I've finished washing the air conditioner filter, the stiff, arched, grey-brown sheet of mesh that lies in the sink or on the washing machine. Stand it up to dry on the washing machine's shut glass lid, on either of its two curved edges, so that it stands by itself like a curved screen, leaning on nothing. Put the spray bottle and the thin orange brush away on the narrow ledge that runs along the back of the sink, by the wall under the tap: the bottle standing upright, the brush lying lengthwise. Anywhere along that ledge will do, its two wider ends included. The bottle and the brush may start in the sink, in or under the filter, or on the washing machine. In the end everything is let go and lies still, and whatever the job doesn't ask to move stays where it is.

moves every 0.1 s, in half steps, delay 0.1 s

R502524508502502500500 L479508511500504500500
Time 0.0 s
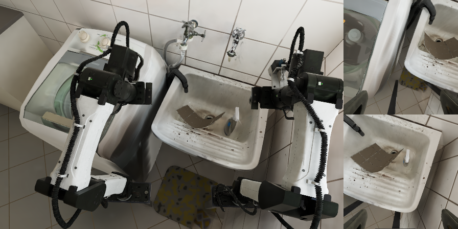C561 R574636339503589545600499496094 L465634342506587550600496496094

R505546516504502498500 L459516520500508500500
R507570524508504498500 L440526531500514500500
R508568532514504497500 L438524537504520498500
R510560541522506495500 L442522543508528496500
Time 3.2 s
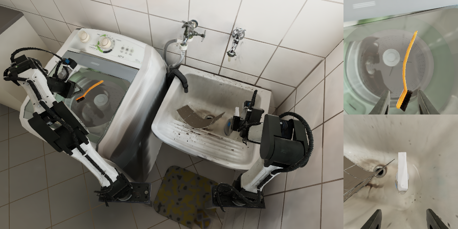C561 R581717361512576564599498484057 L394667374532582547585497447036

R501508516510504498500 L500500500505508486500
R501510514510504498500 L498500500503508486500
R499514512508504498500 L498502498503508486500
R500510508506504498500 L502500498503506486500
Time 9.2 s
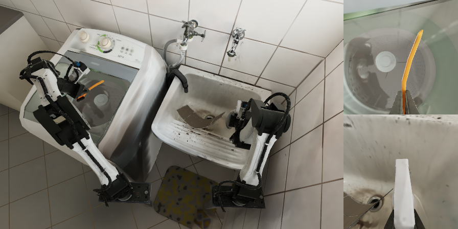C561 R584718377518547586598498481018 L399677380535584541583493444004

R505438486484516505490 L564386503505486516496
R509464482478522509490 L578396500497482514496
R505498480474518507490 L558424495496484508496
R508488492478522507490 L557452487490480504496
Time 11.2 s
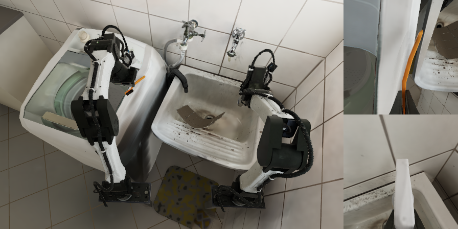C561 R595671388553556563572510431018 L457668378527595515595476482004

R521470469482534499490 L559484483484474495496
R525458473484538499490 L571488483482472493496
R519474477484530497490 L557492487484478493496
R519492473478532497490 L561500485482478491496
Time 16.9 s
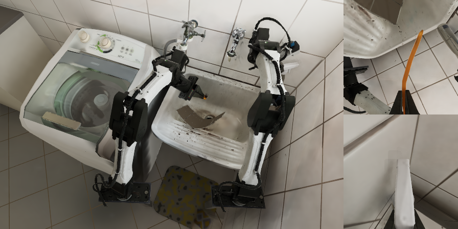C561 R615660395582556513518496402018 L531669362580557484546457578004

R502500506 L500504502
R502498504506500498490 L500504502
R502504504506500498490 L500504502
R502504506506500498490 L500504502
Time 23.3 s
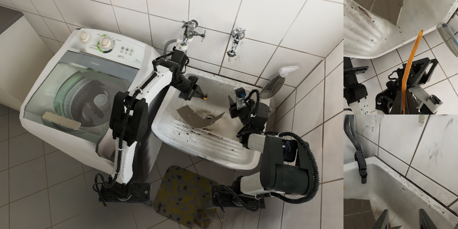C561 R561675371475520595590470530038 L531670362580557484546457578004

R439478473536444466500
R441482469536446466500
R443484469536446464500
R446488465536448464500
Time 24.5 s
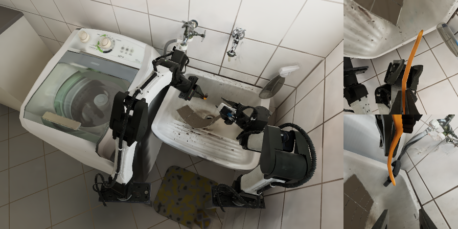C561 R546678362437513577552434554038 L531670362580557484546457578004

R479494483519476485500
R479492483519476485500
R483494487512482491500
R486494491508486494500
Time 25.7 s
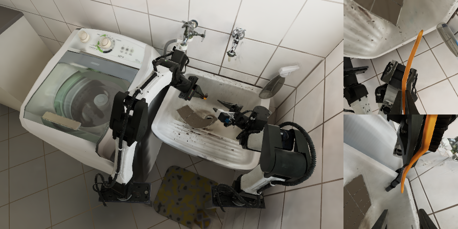C561 R543677359429511569540425553038 L531670362580557484546457578004

hold
hold
hold
R491502512498498504500
R481504521498496508500
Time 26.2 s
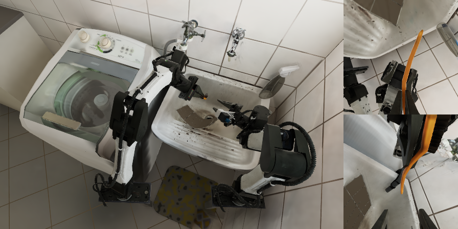C561 R543678360429512569540425554038 L531670362580557484546457578004

R466506532499490512500
R456498536503488514500
R454486534509488514500
R469476521512492511500
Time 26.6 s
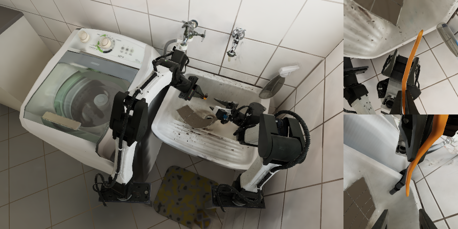C561 R539683365425511565541431559038 L531670362580557484546457578004

R473472517514494509500
R475474515514494509500
R471480517512494507500
R471482513510494506500
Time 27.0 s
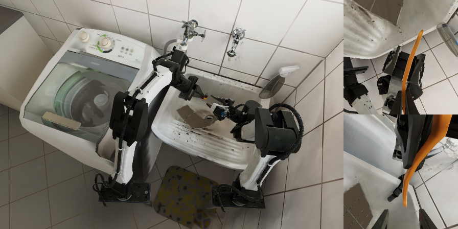C561 R536682368423507563542430558038 L531670362580557484546457578004

R478480509510496506500
R480482509510496506500
R480484509508496506500
R478484509508496506500
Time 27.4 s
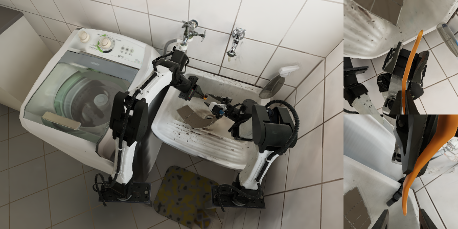C561 R534682370421504562542430558038 L531670362580557484546457578004

R478482507508496504500
R484484503508498504500
R488486499508498502500
R490488500506500502462
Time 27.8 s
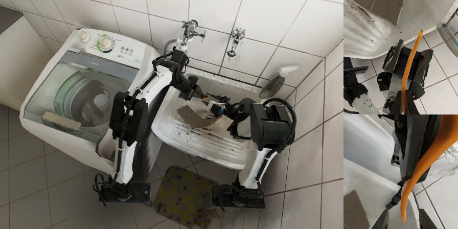C561 R533681371421503561542430558038 L531670362580557484546457578004

R490488500506500502462
R490486500506500502485
R490488500
R492488500
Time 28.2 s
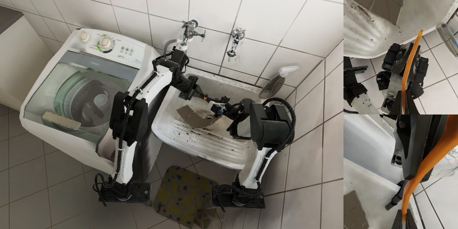C561 R533681371420502560541429557005 L531670363580557484545458578004

R492488500
R494488498
R494488498
R496488498
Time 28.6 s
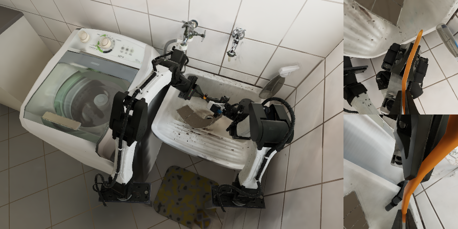C561 R532681371420502561542429557005 L531670363580557484545458579004

R496490498 L502502496
R496490496 L502504496
R496490496 L502504496
R498492498 L502504496
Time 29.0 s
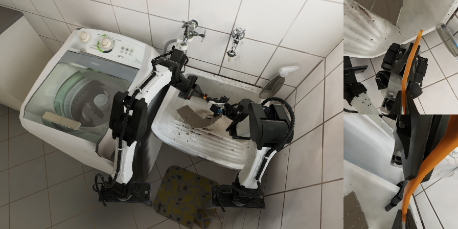C561 R532681371421502561542430557005 L531669363581557484545458579004

R498492498 L502504496
R498492498 L502506496
R498492498 L502506496
R498492498 L502506496
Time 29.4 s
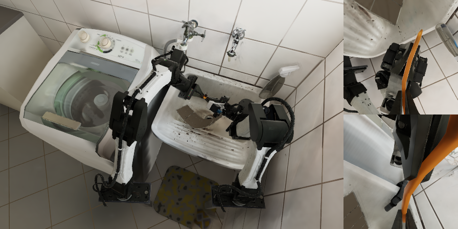C561 R532681371421501561543430557005 L531669363581557484545458579004

R498494498 L502506496
R498494498 L502506496
R498494498 L502506496
R498494498 L502506496
R498494498 L502506496
R498494498 L502506496
R498496498 L502506496
R498496498 L502506496
R498496498 L502506496
R498496498 L502508496
R500496498 L502506496
R500496498 L502508496
R500496498 L502508496
R498496498 L502508496502502502536
L502508496502502502536
R504504502 L502508496500502502524
R520536511488508499496 L502506496
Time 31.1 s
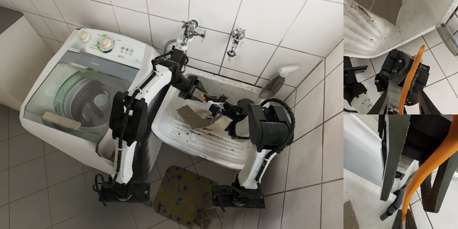C561 R529674369418495557540425552005 L531669363581557484546457578039

R523548515482510499496 L500506498
R519546513482508499496 L500504498
R517544513482508499496 L482492503
R514536509486506499496 L462478506
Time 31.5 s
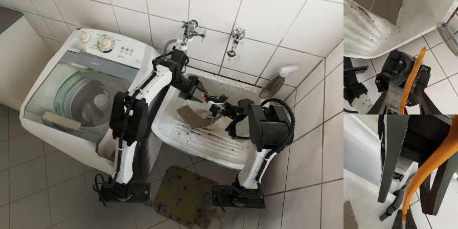C561 R530676370419497558541427554005 L531670363580557484546457577039

R508526506490504498496 L439460511
R504516506494504498496 L423442516502498500500
R504506504 L417438518
R508504506500506496496 L416440504506500504500
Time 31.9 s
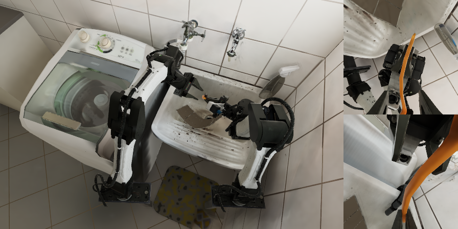C561 R531680370419501559541429557005 L523664366580559486546455576039

R512506509500510492496 L416444488510502510500
R516506511500512490496 L413446480513502515500
R525508513501520482496 L407440474523502521500
R533506516503524476496 L401424469535502524500
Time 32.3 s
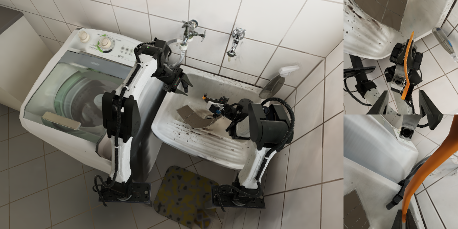C561 R532684372422506563541429557005 L512662366576564487550455574039

R529498513505522476496 L419418468535502520500
R533504512503524472496 L418414464539502522500
R539514512500526468496 L414426460541504526500
R532510507501522474496 L427446467531502521500
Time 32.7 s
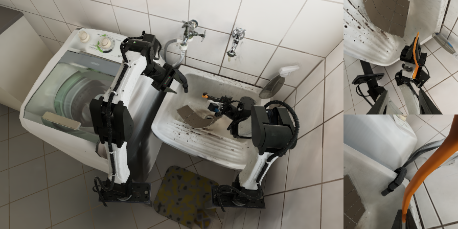C561 R537686375432515572538424552005 L501653364569573499557448563039

R538512508499522470496 L422450462531500523500
R542514510498524466496 L416454460533500528500
R534504508499520472496 L430462465527500523500
R537500512501520470496 L424454462531500525500
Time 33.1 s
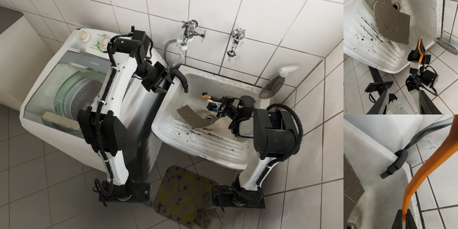C561 R543690377444528578532420551005 L492648361560579509564446554039

R543502516500522466496 L418452458535502528500
R533492514501516472496 L430462463527500523500
R539484520501518470496 L424456460531500527500
R543480528504520466496 L418454458535502532500
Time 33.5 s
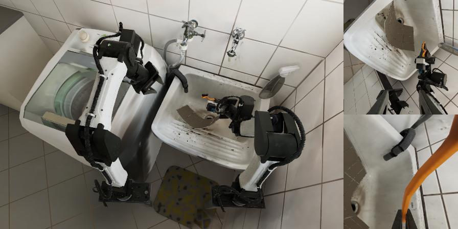C561 R548696377456540581526420554005 L483643358552584519571446545040

R535474526505516472496 L432464463529500525500
R539478526503516470496 L424458460531498527500
R543480526500518466496 L418456458535500532500
R533472526501514472496 L429464467529498527500
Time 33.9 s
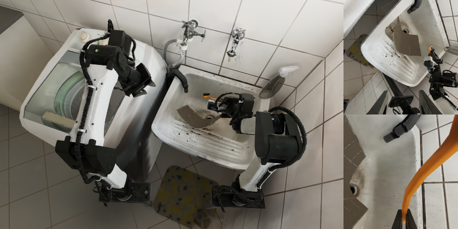C561 R555699380471550582518419556005 L474640353541586529578450537040

R539470530499516472496 L426458462533498530500
R545470530496518468496 L420456462534498534500
R535468528499514474496 L431464469529498527500
R541468530495514474496 L425456468533496532500
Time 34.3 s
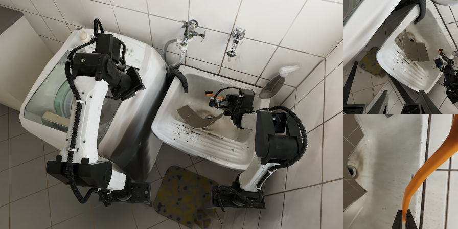C561 R562700383487558580512420559005 L465635348530587540585457530040

R549474528489516471496 L421454466534496536500
R539474528493512478496 L433462473529496529500
R547478528487514475496 L425454470534494534500
R555494527479516473496 L421452470538494538500
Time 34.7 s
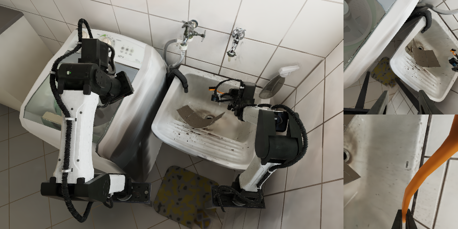C561 R568697387499563578506423563005 L457632344519585549590465525040

R547496522481514479496 L433458477533494532500
R557496523479516477496 L429446477536492534500
R567500521473520477496 L421442476540490538500
R555498521479516481496 L433452483535490532500
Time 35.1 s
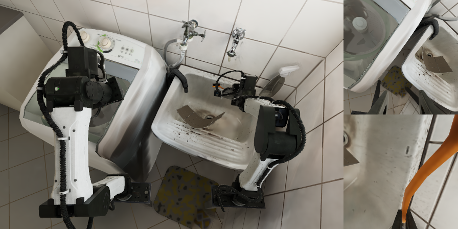C561 R576697392512571569503430571005 L447628340506581558594476523040

R563496521479520479496 L429444477536490536500
R569500517473522477496 L425436476540488540500
R553500517479518483496 L437448483534488534500
R561502519479520481496 L437442479536486536500
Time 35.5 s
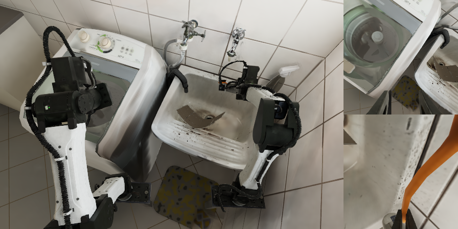C561 R586696397526576560504437578005 L438625335493575566596488525040

R561506513477520481496 L437438481536486536500
R559506521479520483496 L437442483536486534500
R549514518485516485496 L455446488531490525500
R537520512488510489496 L472454495525494517500
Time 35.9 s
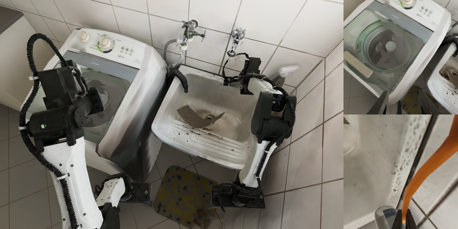C561 R594698401537579549506445583005 L431621332481567572596497528040

R527522513492506494496 L482460501521494513500
R521518515496504496496 L486464501520494509500
R519510519498504496496 L488466499518494509500
R515504519 L488466497518494507500
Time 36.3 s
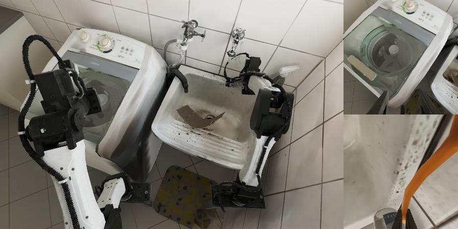C561 R598703402540580545507449586005 L430620333480565573596499527040

R513502519 L490470498516494507500
R513504517500504496496 L492476498512496505500
R515506517 L494488500508496502500
R513504517 L496498502
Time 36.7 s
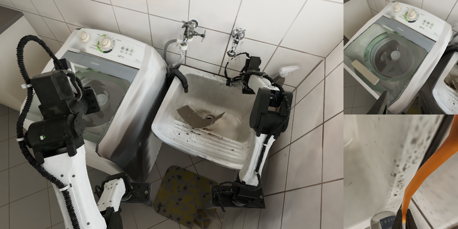C561 R599704404541580544507449586005 L429616332477559577596500529040

R510502510
R508496508
R506494508
R506494510
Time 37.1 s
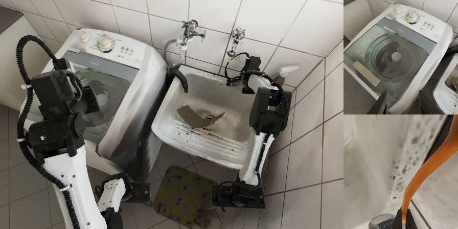C561 R600705404542580543508450586005 L429616333476559577596500530040

R506494510
R504494508
R502498502
hold
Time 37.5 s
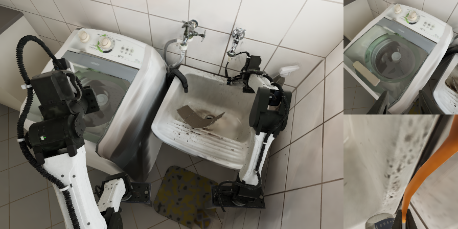C561 R600704405542579544508449586005 L429616333476559577596500530040

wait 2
R500504506
R500506510
R499512514
R499516512
R498514508
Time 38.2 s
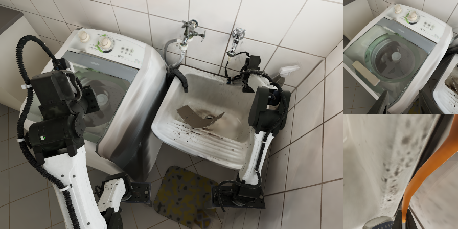C561 R601706407543579543508449586005 L429616333476559577595500530040

R498514506
R498510506
R498510508
R498508508
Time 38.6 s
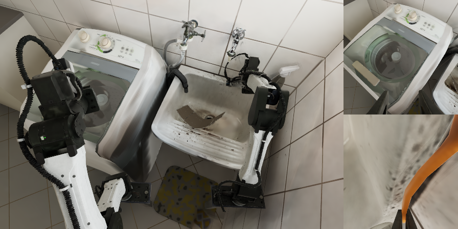C561 R600709406542580542508451587005 L429616333476559577595500530040

R500510508
R498512510
R500510510506500498496
R500506508506500498496
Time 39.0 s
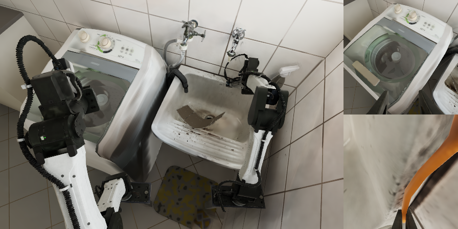C561 R601710406543580542508451587005 L429616333476559577595500530040

R498506508
R498506506
R498506506
R496506506
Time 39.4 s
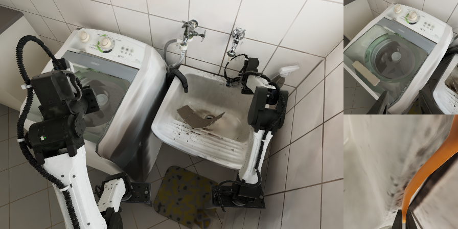C561 R601710407543580542508450586005 L429616333476558577595500530040

R496506504
R496508500
R496508498
R496506496
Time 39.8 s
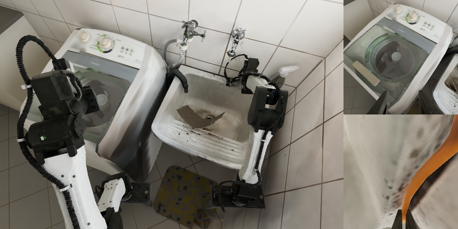C561 R601710408543578544508448585005 L429616333476558577595500530040

R496506494
R496506494
R498506492
R498506492
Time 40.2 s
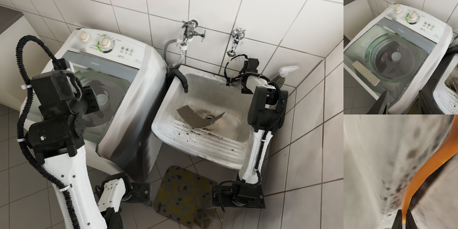C561 R601710408544578545507447585005 L429616333476558577595500530040

R498504494
R500502498
R500502496496500502514
R500500498496500502512
R498500498496500502509
R498502496
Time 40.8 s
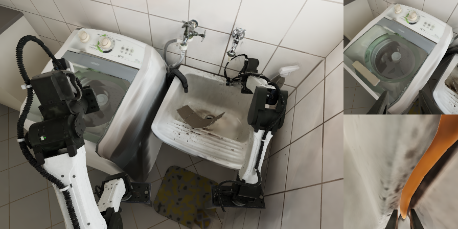C561 R601710408544578545507447584016 L429616333476558577595500530040

R498502496
R498502496
R479462479
R464422462
R457414444495516512500
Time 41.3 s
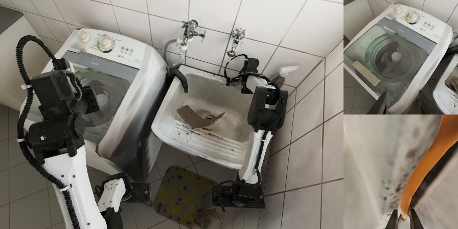C561 R601710406543579543508450586016 L429616333476558577595500530040

R449408440499530518500
R454420454507542522500
R464436458507548524500
R474446467509552524500
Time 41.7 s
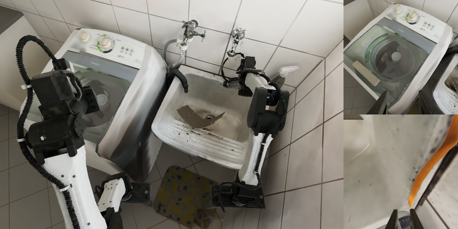C561 R593706396540587529525459588016 L429616333476558577595500530040

R477448473511554525500
R473456479511554527500
R469466479509552528500
R463478478507552530505
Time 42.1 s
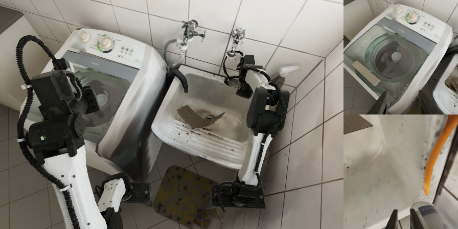C561 R592703391538590519551462577016 L429616333476559577595500530040

R461492478502552532505
R461502478500552532506
R459510478498552532500
R459512474496552532505
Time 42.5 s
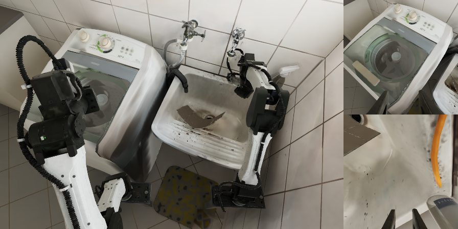C561 R588704388530595510572470562023 L429616333476559577595500530040

R461508476496552532500
R461506480496554532505
R463504480496554532500
R463506482496554532506
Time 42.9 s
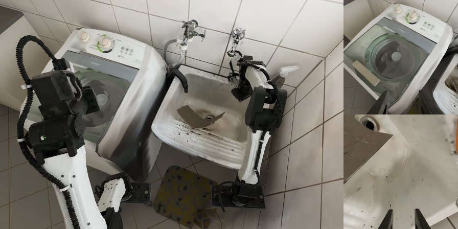C561 R583707384519598500588483544029 L429616333476559577595500530040

R465506480496556532500
R469506483497556530505
R469506483495558530500
R469506485495556530505
